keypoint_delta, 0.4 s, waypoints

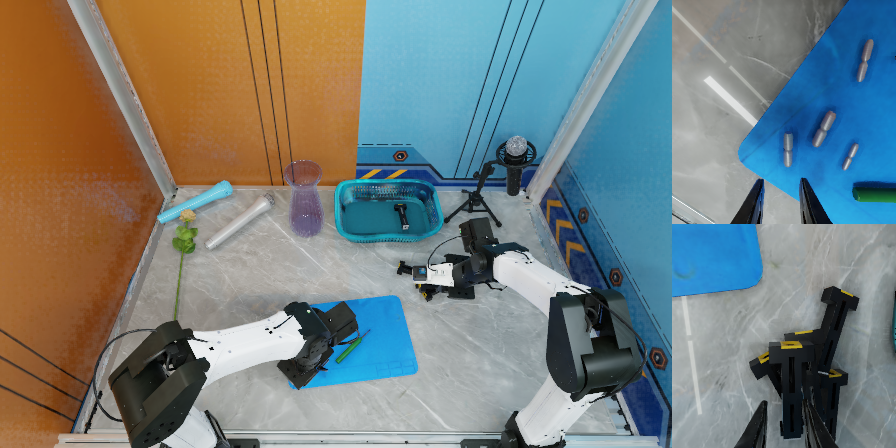R 264 839 500, -29 91 30, 2 -31 95, 25. L -64 856 296, -9 99 10, 68 -1 74, 26. Camera 900, 0 77 64, 100 -1 0

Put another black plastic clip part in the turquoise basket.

R501508512501500494500506487 L503513504513498509506502503
